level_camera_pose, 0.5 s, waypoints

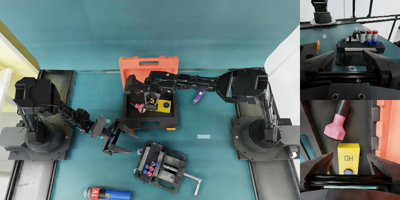R -2 815 377, -3 100 2, 14 -2 99, 76. L -86 785 167, 94 7 -33, -33 0 -94, 61. Camera 873, -2 91 42, 100 2 0
R499704344497600502514498599076 L479696292594507467467500406061

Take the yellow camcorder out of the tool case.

R500711343500600501515499599077 L479696292594507467467500405062
